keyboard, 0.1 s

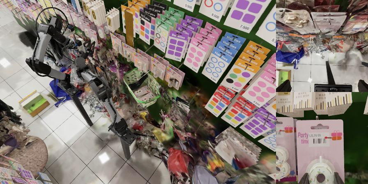R -316 790 917, 49 -33 81, 85 -4 -53, 35. L -513 891 1004, 28 88 38, 79 1 -61, 93. Camera 2002, 0 84 54, 100 0 0

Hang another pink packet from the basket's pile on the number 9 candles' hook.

R> r1 w3 x8
